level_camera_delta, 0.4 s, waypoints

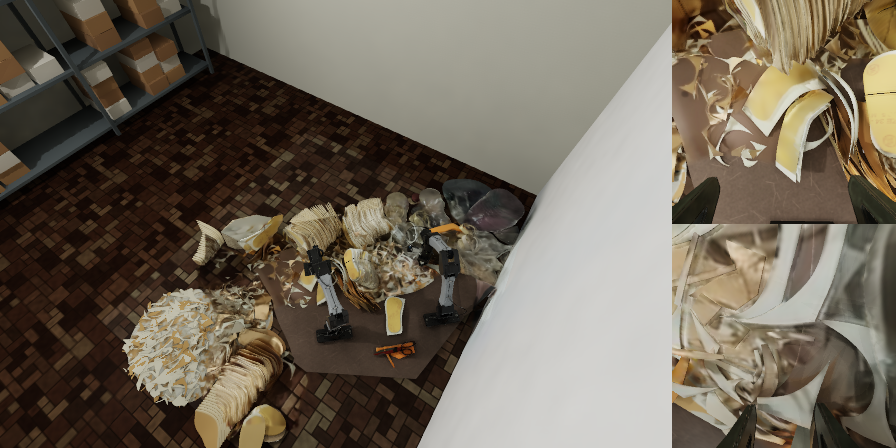R 535 1931 994, -9 98 -16, 41 18 89, 42. L -99 1652 821, -8 88 47, 99 1 16, 92. Camera 1973, 0 83 55, 100 0 0

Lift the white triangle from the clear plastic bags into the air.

R499488506504500501495 L500500500500500500501
